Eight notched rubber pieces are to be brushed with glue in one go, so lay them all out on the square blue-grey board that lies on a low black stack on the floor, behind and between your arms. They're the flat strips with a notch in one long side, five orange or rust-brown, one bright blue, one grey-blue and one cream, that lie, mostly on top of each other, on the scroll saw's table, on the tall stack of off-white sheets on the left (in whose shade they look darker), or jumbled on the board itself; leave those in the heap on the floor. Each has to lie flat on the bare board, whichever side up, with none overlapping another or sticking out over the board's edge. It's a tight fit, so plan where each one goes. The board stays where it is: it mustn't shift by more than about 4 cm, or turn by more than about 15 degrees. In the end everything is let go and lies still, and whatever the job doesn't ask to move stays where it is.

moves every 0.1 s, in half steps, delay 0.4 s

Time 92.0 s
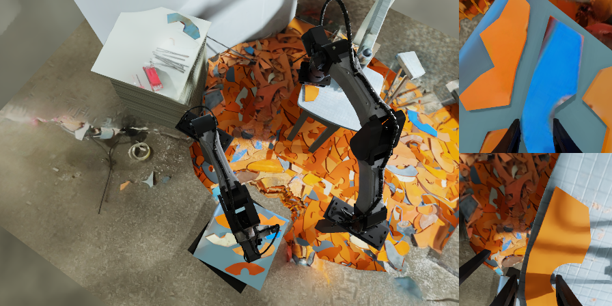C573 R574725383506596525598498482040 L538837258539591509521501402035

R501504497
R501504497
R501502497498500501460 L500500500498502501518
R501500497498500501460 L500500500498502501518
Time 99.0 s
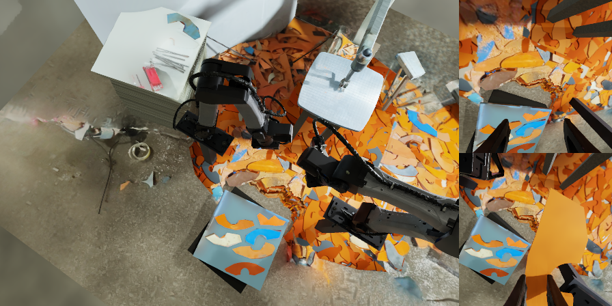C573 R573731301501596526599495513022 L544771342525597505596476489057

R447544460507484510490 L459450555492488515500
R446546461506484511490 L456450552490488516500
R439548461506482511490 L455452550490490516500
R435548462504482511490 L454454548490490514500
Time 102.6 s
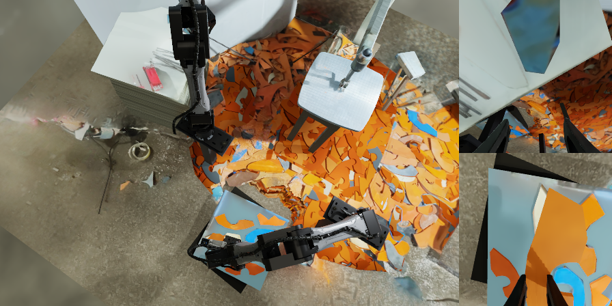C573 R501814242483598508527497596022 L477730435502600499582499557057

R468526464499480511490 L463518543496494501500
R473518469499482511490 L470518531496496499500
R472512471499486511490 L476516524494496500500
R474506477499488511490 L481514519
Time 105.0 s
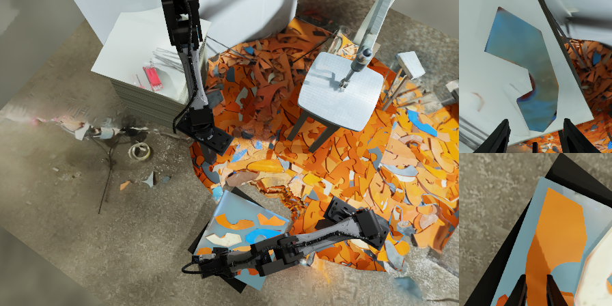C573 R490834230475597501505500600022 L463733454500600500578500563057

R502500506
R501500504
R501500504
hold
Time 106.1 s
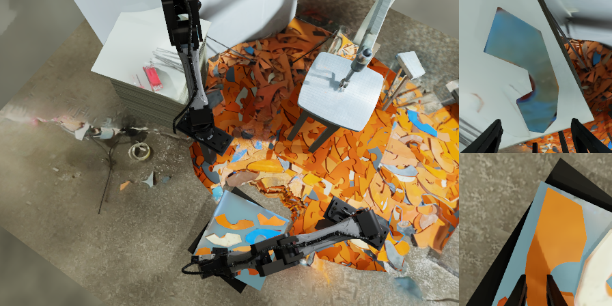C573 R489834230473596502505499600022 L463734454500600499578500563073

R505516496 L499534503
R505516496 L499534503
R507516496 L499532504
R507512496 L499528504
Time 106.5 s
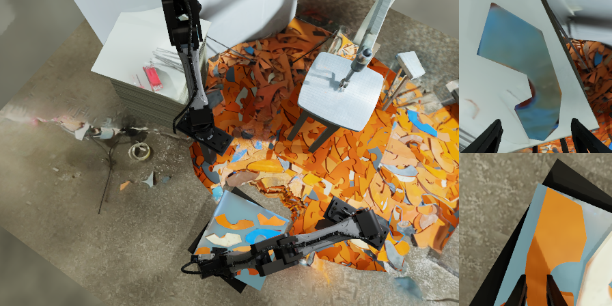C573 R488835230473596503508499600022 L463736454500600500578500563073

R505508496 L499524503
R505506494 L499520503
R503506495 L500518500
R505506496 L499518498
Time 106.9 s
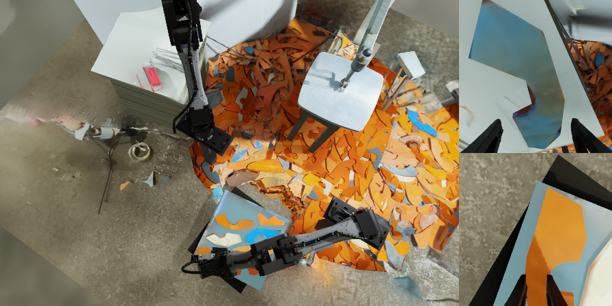C573 R488836231473596503508499600022 L463739454500600500578500563073

R506506498 L499518498
R504502501 L499516498
L500512500
L500504500
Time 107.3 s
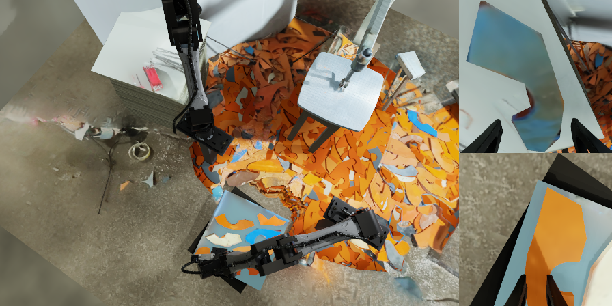C573 R488837230473596503509500600022 L463740455500600500578499563073

L498504501
R498498501500498500518 L500504500500500500460
R498498501500498500518 L500502500500500500460
R498498501500498500516 L499502496498500501460
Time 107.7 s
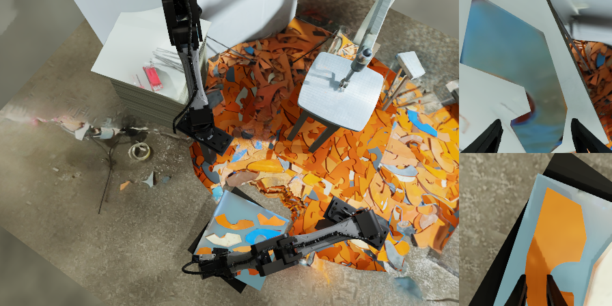C573 R489838230474597503510499600022 L463741454500600500578500563073

L499500496498500501460
L499500496498500501460
L499500496498500501460
hold
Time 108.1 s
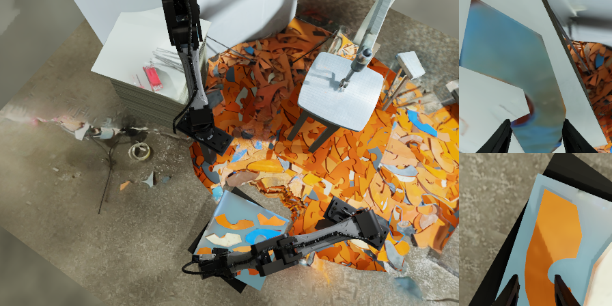C573 R489838230474597503510499600038 L463741455501600501578499563054

hold
hold
hold
hold
R488486495499500504500 L499496498
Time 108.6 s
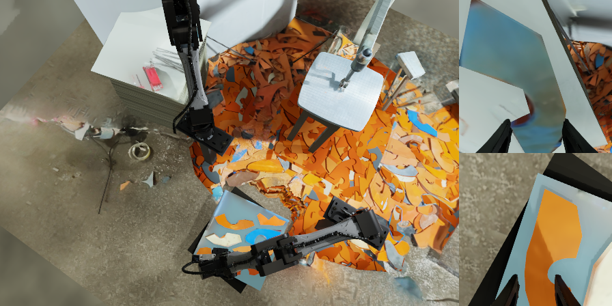C573 R489838230474597503509499600038 L463741455501600501578499563054

R474470491498500507500 L499490498
R472460490496500508500 L499478498
R467450489497502509500 L499464498
R474438490498502507500 L500446500
R479428492498500507500 L501428504
R489426499497502505500 L514438491506504500490
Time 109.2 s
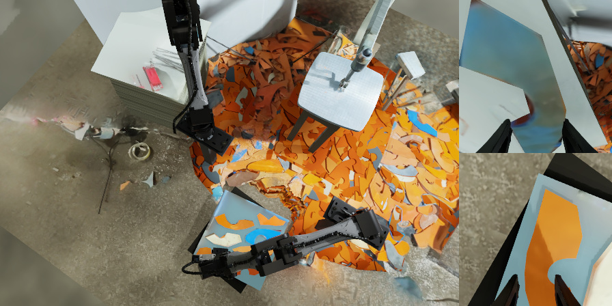C573 R489838230474597503509499600038 L463741455500600500578500563054

R499428504497502503500 L526456475504508501490
R507430508497500503500 L545468450505512503490
R514428510497500503500 L555456449512514505490
R514426510497500503500 L566444458520516504490
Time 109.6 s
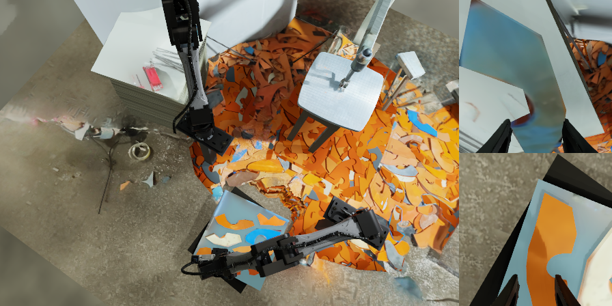C573 R489833230475597503509499600038 L462737454499600498578502563054

R510424512495500504500 L568442470525514505490
R506424513495500504500 L566452469524512503490
R509426514495502504500 L566460464520510504490
R511430515495502504500 L568464462520508502490
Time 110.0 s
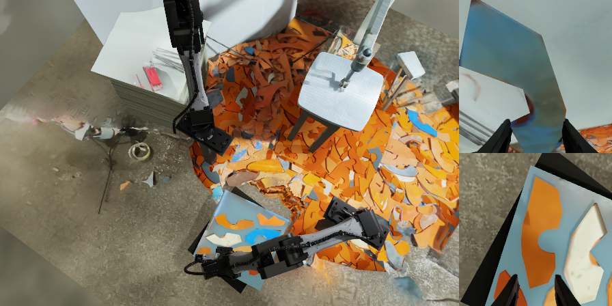C573 R496826232478598505508497600038 L468738442498599490581507559054

R515430514494500502500 L568464464520506502490
R517434514494500502500 L566466464520504502490
R517432515 L566468462520504502490
R520434517494500502500 L566472458519504500490
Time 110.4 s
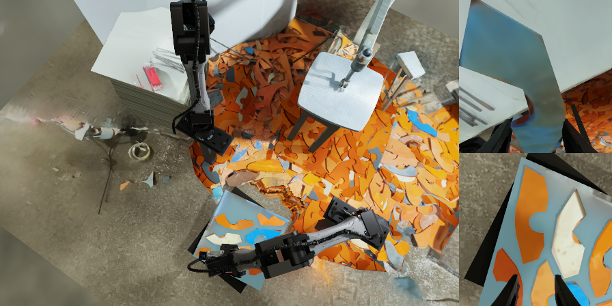C573 R501818235481598505508497600038 L478736432495600492586508551054

R520434517 L566474456519502500490
R520434517494500502500 L566476456519502500490
R524434517496500499500 L565478454518502498490
R526434517 L565480454518504498490
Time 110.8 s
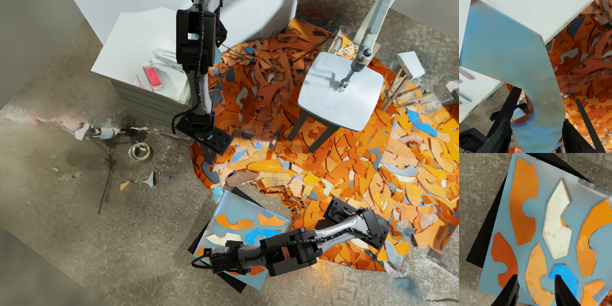C573 R506811239483598505508497600038 L488735423492600494589510545054

R531434519496500499500 L564484450518504498490
R538436521497502497500 L564486450516504497490
R539438523 L563490448516502497490
R541438523497502497500 L561494449515502495490
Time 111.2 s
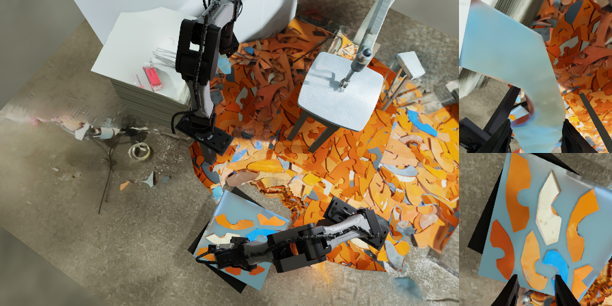C573 R511803242484599504508497600038 L497735412489599496591511540054

R543438524496500495500 L560496445515504495490
R546438525496500495500 L558498446515504495490
R548438527 L558502444517504493490
R553440527496500495500 L558504444517504493490
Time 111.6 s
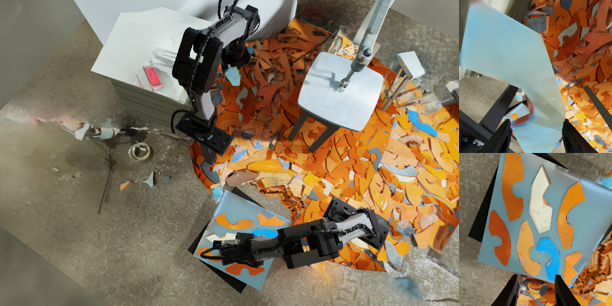C573 R516795246485599504509497600038 L507736401486599499593513533054

R552440525496500495500 L557506442514504491490
R552440525496500495500 L556510444514506491490
R557440526496500495500 L555514441513508489490
R559442527496500495500 L552516439513508489490
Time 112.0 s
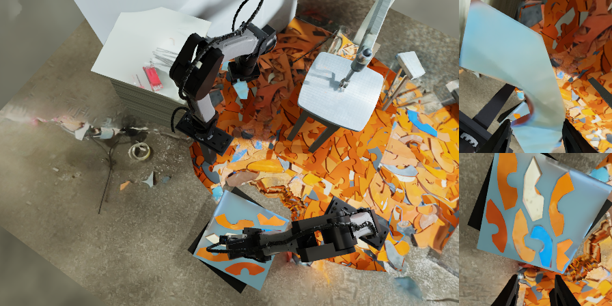C573 R523786250487599504509497600038 L514740390484599502596515525054

R560442529498502492500 L552518439513508488490
R562444529498502492500 L550522440511510488490
R563444528498502492500 L548526439509510489490
R568444529496500493500 L545534435507512489490
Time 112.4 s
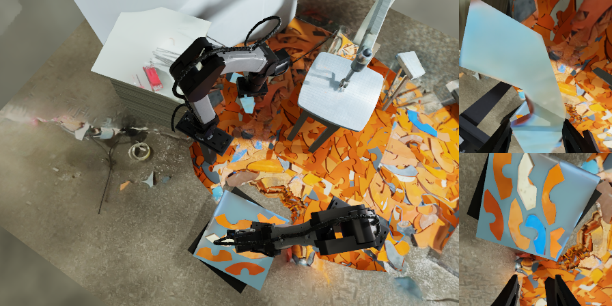C573 R530777254489599504509497600038 L521744378482598506597517516054

R570446530496500493500 L542536434506514487490
R570448530496500493500 L542538434506514486490
R572450529496500493500 L540540435504516486490
R572450529496500493500 L540542433503516484490
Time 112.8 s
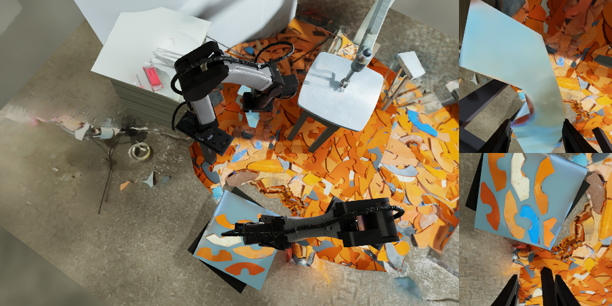C573 R536768259490599504511497599038 L526749367483598512599516505054

R574452529495500491500 L539544431501518485490
R574452529495500491500 L536546430500520485490
R577454526495500491500 L534548430500522485490
R579456525495500491500 L532548429497522484490
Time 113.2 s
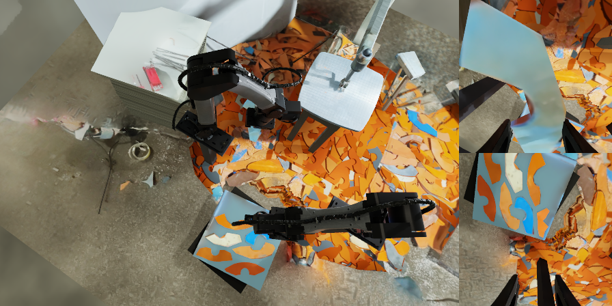C573 R544760265490599504512498599038 L529757355485598516598516492054

R579458525495500491500 L528550428497524484490
R579462525495500491500 L527550426495526485490
R579464525495500491500 L524552425493528485490
R581466523493500492500 L523552426493528485490
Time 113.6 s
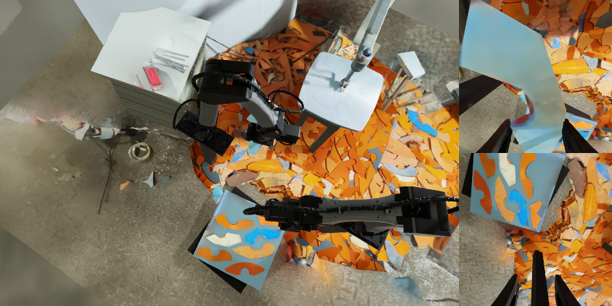C573 R552751271490599504514498599038 L530766345488597519596517478054

R579466523494500494500 L520554424491530486490
R578468521494500494500 L518556423489532487490
R578468519492500494500 L515556422488534489490
R576470520492498494500 L511556421488536489490
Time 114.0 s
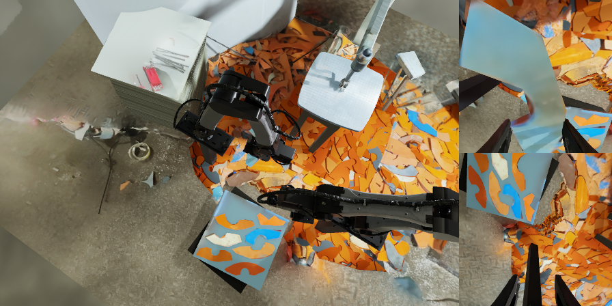C573 R561743278490599504517497599038 L530776335492598521591516461054

R572468521492498496500 L510556419486538490490
R567466521494498500500 L511556415484542490490
R562464522494498502500 L511556410482542491490
R560464523495498504500 L508556407481546492490
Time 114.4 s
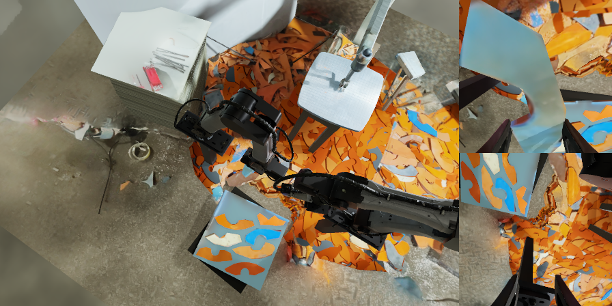C573 R571737284491600505521497598038 L528786326496598521582515445054

R560466523493498504500 L502558407479548494490
R560468523494498506500 L496558409480550498490
R558470524496498508500 L494558408480552498490
R555474522497496509500 L492554408479554500490
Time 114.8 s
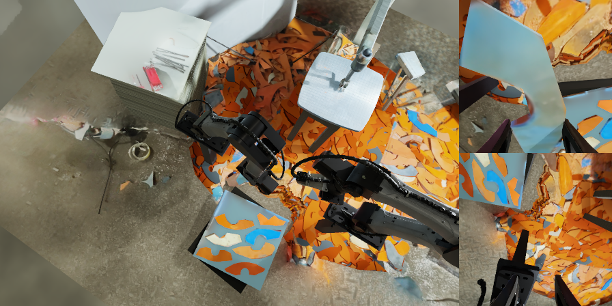C573 R581732291492600505526497596038 L525797318501598521568514428054

R553476523497496509500 L488552409480554502490
R552478525497498511500 L487548414480554504490
R548480527497498511500 L484544417480556504490
R546482527500500513500 L481540420483556505490
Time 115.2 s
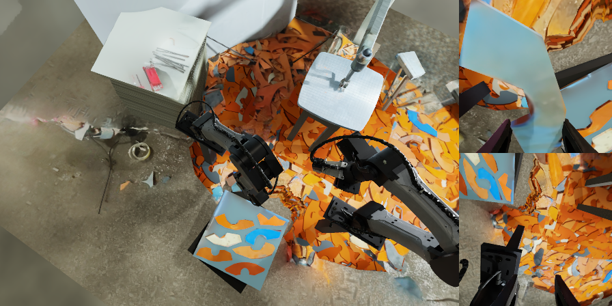C573 R592728298492600505533498594038 L522808309505598517547512413054

R545482528500500515500 L480536423483558507490
R545482528502500514500 L480534424483558507490
R545482528503502516500 L479530429484558509490
R545482528503504516500 L479524433487558511490
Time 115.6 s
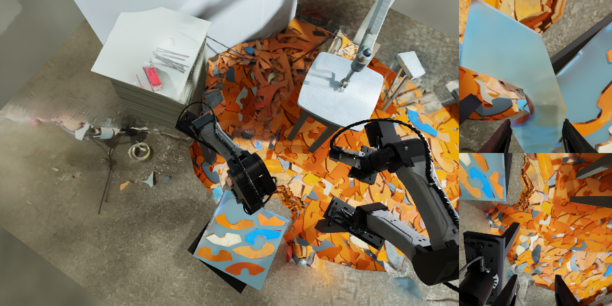C573 R603724305490599506539499592038 L518816301506599511522509403054

R545478528505504517500 L479520435487558511490
R542474527508504518500 L481514439488556510490
R534474521508502518500 L481510447491552511490
R524476516508502518500 L482504455491544511490
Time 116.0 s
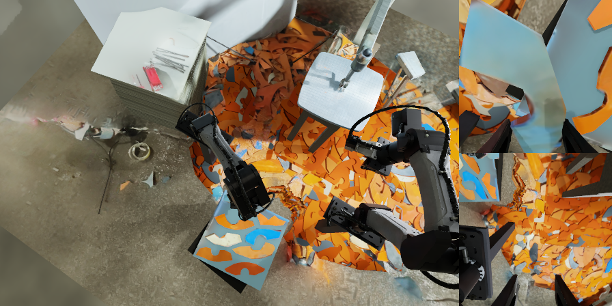C573 R614722311487599508545499589038 L515823294505600507494507400054

R508482506505498517500 L485500465492534509490
R498486501503498516500 L487498473494524508490
R488488495502496512500 L488508476496516508490
R484492495501498510500 L490516476495510506490
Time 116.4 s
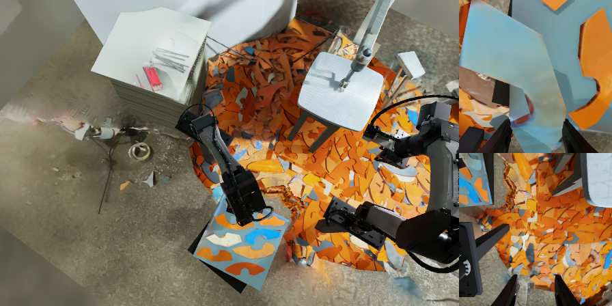C573 R624719317484598512551498586038 L513826288503600503469504405054

R483494493501498510500 L490518476494506506490
R484494495499500511500 L491516478493504504490
R484494495499500511500 L492514475493504504490
R486494494499502509500 L496512468490504503490
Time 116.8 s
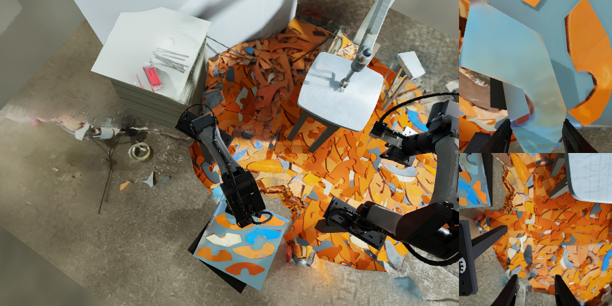C573 R626717318481597514551498586038 L512827287502600503459503409054

R487496494501502508500 L497512465490504501490
R492496496 L497508465488504502490
R495498497 L498504467490502503490
L498500467490502503490
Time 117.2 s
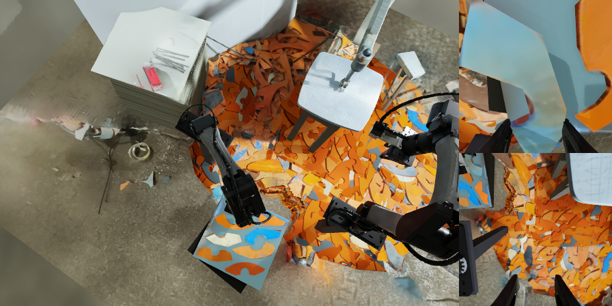C573 R626717318479597514550498587038 L511831288501600505458504409054

L500496466490502501490
L497496470490502503490
L495496472490502503490
L495496472490502503490
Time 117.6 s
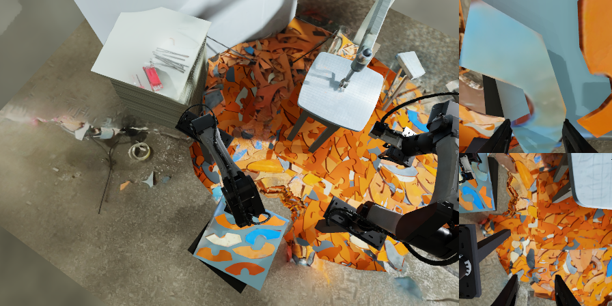C573 R624717317476596514550500586038 L511833288501600504457504410054

L498496473490502503490
L499496477492502502490
L503496482
L503496489
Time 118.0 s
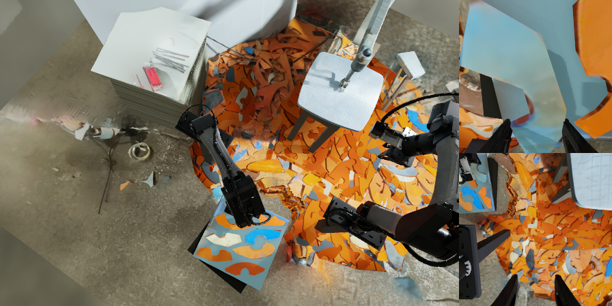C573 R624716317476596514550500586038 L511833287500600503457503410054

L502496493
L503496495
L503496497
L503496497
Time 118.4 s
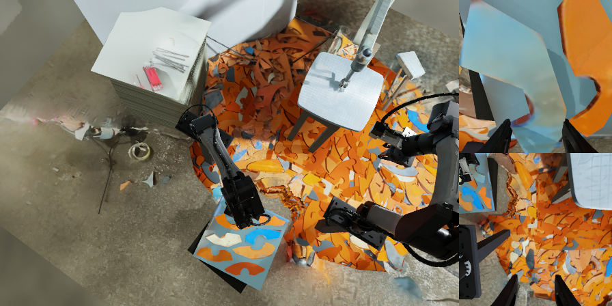C573 R624716317476596514550499586038 L511833285499600501457500410054

L503496497
L503496497
L503496497
L503496497
L503496497
L503496497
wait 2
L499500504
hold
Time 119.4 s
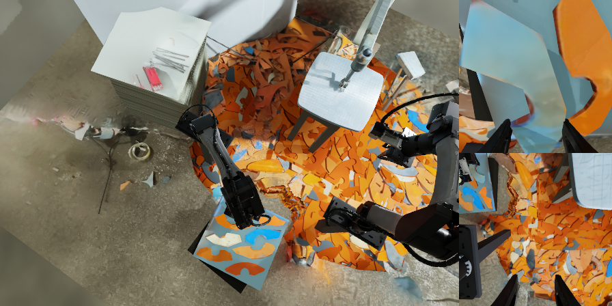C573 R624717317476596514550500586038 L511832284499600500456499410054

hold
hold
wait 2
L499508503
L497514505501498497490
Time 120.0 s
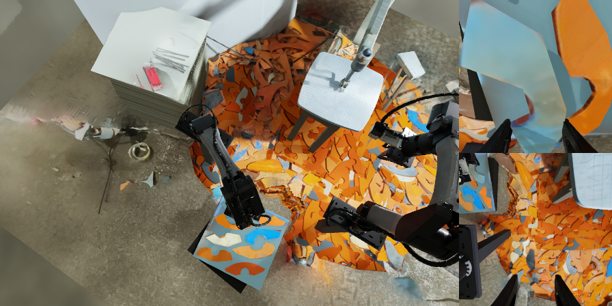C573 R624717317476596514550500586038 L511832284499600500456499410054

L497516505
L497522505
L496528508
L495534510
L493538517
L490532520504498501490
L492524519
L493520517
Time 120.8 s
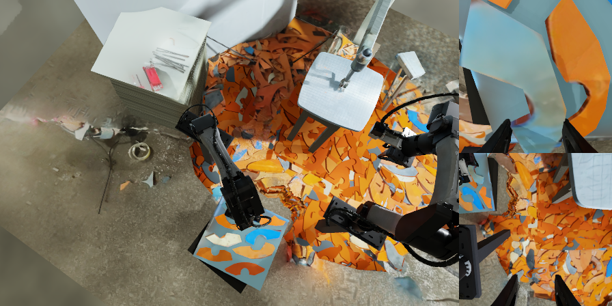C573 R624717317476596514550500586038 L512833282500600498456498410054

L493518517
L491518518
L491518518
L493516517
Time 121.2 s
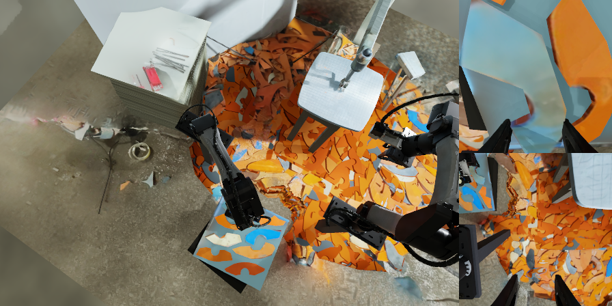C573 R624717317476596514550500586038 L512835282500600498456498410054

L495510510
hold
hold
hold
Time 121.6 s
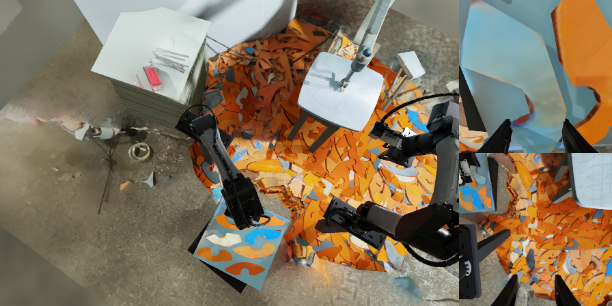C573 R624717317476596514550500586038 L511836284500600499456499410054

hold
hold
hold
L501500502503500501518
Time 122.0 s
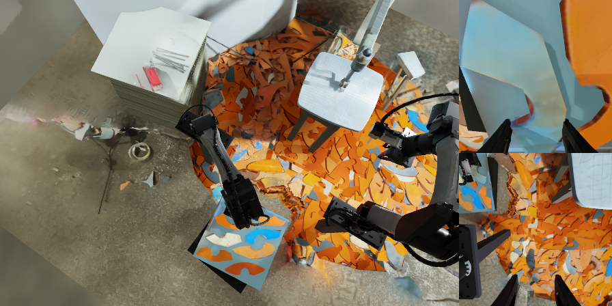C573 R624717317476596514550500586038 L511837284500600500457500410054

L501500502503500501518
L499500503503500501516
L498500507
L496500508
L496500508
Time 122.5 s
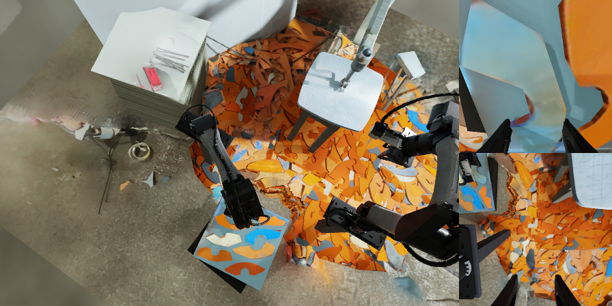C573 R624717317476596514550500586038 L511837284500600499457499410062

L497500505
hold
L505492490497500499500
L510484478493500498500
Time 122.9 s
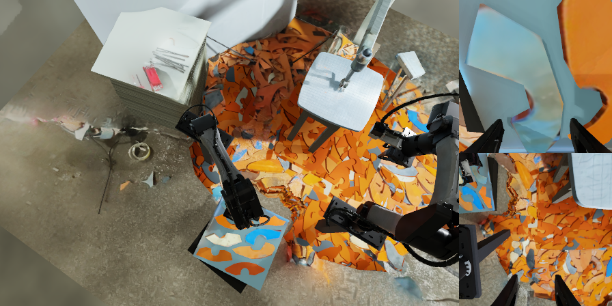C573 R624717317476596514550500586038 L511837284500600500457500410070

L513476475492500496500
L514468470491500497500
L514454470491500497500
L511442475492500496500
L516434484495500497500
L520432491
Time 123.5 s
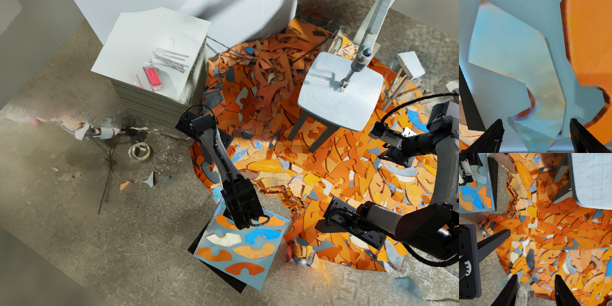C573 R624717317476596514550500586038 L511837285500600500457500410070

L528424502498502501500
L533418512
L538412519498504501500
L537412524498504501500
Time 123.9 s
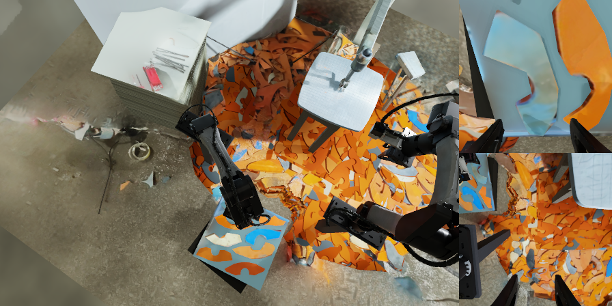C573 R624717317476596514550500586038 L511830284500600500457500410070

L535414525499506503500
L536416526499506503500
L534412533499508503500
L534408540498508501500
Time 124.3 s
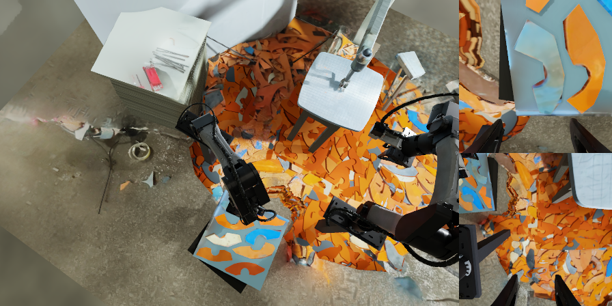C573 R624717317476596514550500586038 L514819289499600501458501409070

L535392552498508501500
L540380559498508501500
L541372564497510499500
L537372570497510499500
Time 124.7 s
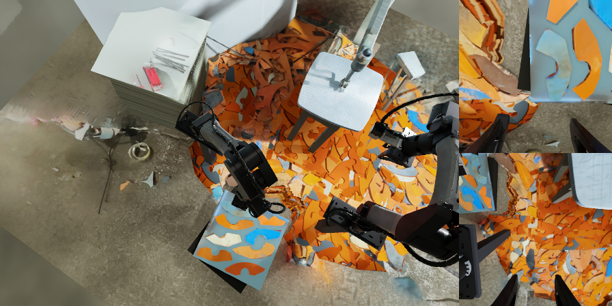C573 R624717317476596514550500586038 L520806295498600502458501409070

L521406558500512500500
L506438544501512502500
L493474525504512505500
L489488512501510504500
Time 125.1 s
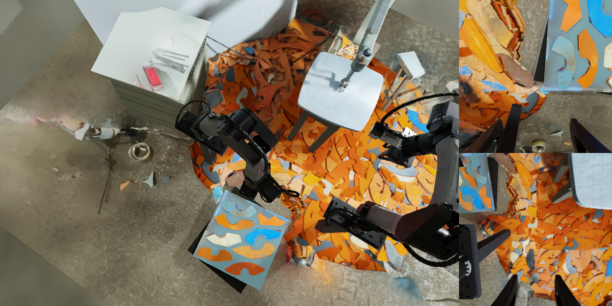C573 R624717317476596514550500586038 L527788304500600500459500409070

L496490501498508501500
L503490497497506499500
L505490494497504497500
L506490494495502497500
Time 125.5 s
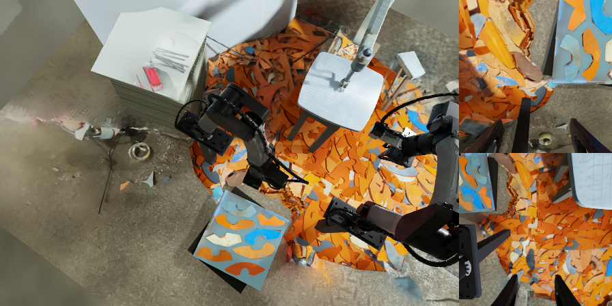C573 R624717317476596514550500586038 L529779310500600501457500410070

L508490493494502495500
L506492494
L503496497
hold
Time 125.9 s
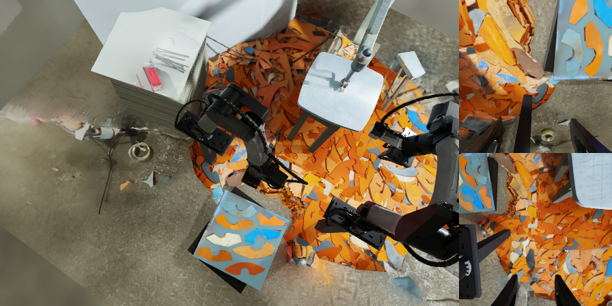C573 R624717317476596514550500586038 L528778311498600502455501411070

hold
hold
hold
hold
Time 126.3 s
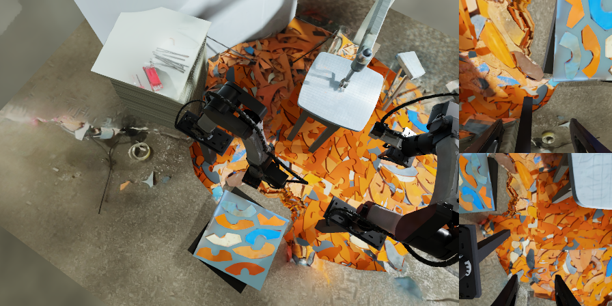C573 R624717317476596514550500586038 L529777311500600500454500411070

hold
hold
hold
hold
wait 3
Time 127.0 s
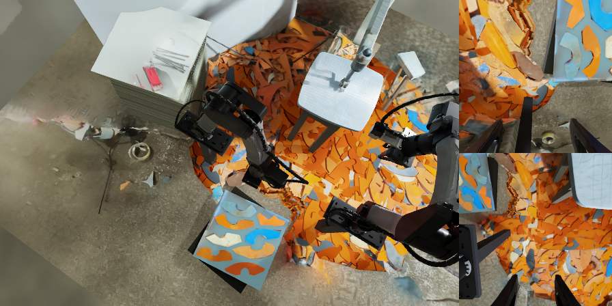C573 R624717317476596514550500586038 L529777311500600500454500411070

hold
hold
hold
